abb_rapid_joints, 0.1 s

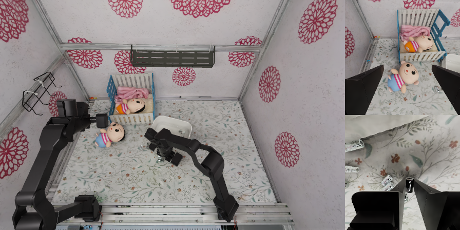R joints 48 117 84 -56 7 83, 270 -33 22, 10 -7 -99, -57 -82 0, 11. L joints 0 69 75 -45 1 0, 348 303 287, 77 -1 -63, -1 -100 1, 86. Camera -126 -65 881, 63 0 -77, -1 -100 0
T_ROB_R: MoveAbsJ [48.1,117.0,84.3,-56.1,6.8,82.5], vmax, fine, tool0;
T_ROB_R: g_MoveTo 10.9;
T_ROB_L: MoveAbsJ [-0.1,68.8,74.8,-45.1,0.8,-0.1], vmax, fine, tool0;
T_ROB_L: g_MoveTo 86.0;

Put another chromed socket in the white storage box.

T_ROB_R: MoveAbsJ [48.6,116.0,85.9,-58.6,6.9,83.0], vmax, fine, tool0;
T_ROB_R: g_MoveTo 0.0;
